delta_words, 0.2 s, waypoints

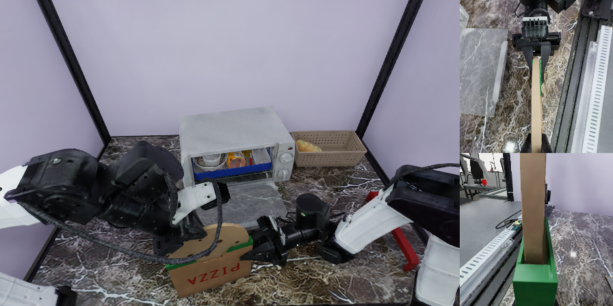R 23 562 279, -95 9 -30, -30 0 95, 15. L -62 419 250, 58 79 20, 30 2 -95, 7. Camera 684, -1 66 75, 100 2 0

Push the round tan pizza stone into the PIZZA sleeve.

R right 0 tipaway 0 close 15 L right 4 down 48 tipnear 3 tipleft 7 close 7
